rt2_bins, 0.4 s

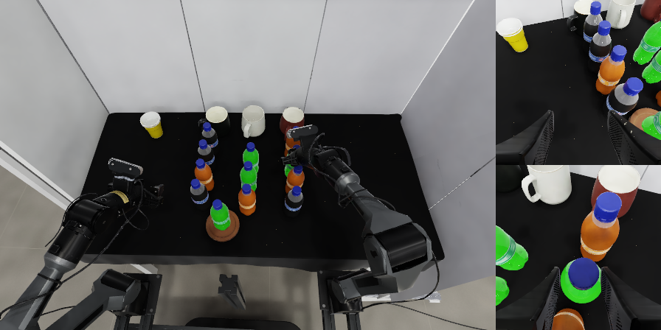R 391 -188 152, 65 19 -74, 28 -96 0, 37. L 236 229 224, 68 -22 -70, -31 -95 0, 51. Camera -126 -47 912, 52 2 -85, 0 -100 -2

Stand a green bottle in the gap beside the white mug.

0 128 127 128 128 128 128 161 128 128 128 128 128 128 120
